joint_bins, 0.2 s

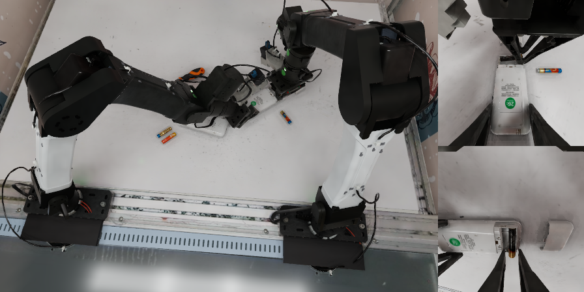R joints 15 113 77 -54 -2 -20, 342 -208 27, -2 3 -100, 57 -82 -4, 19. L joints -54 121 64 15 1 -1, 303 -119 19, 43 -61 -66, -81 -59 1, 54. Camera -112 -70 700, 39 3 -92, 8 -100 0

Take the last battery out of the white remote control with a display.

128 128 128 128 128 128 50 128 128 128 128 128 128 108
